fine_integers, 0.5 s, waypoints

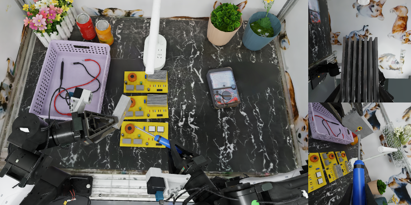R 94 -55 324, 80 52 -31, 51 -31 80, 17. L 153 94 325, 25 -97 -1, -1 -2 100, 45. Camera -2 -3 895, 35 -1 -94, 2 -100 2
9376,-5524,32401,16654,16678,16774,1664,15289,9356,32460,15767,1954,2101,4503

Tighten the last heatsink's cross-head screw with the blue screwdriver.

10103,-4462,32059,16681,16860,16829,0,15475,9641,32044,16390,472,2809,56
